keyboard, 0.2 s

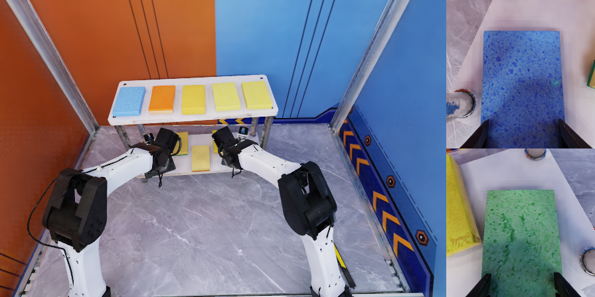R 64 721 562, 17 78 60, 96 1 -28, 56. L -246 726 526, -28 84 47, 89 5 45, 63. Camera 810, 0 76 65, 100 0 0

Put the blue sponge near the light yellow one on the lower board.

R> a1 r1 x40 L> a1 x41
